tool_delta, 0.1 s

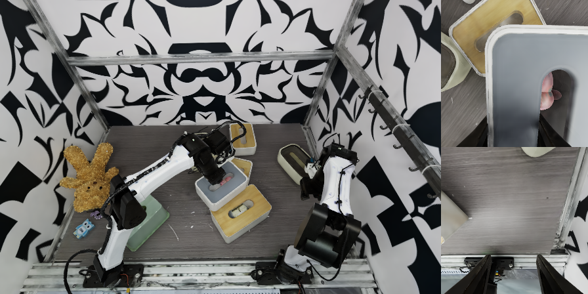R 325 732 354, -1 100 -2, 100 1 -2, 60. L -31 730 444, 19 97 17, 65 0 -76, 49. Camera 888, -1 77 63, 100 1 0

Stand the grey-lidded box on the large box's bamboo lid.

R500500500500500500501 L514573491497503510489
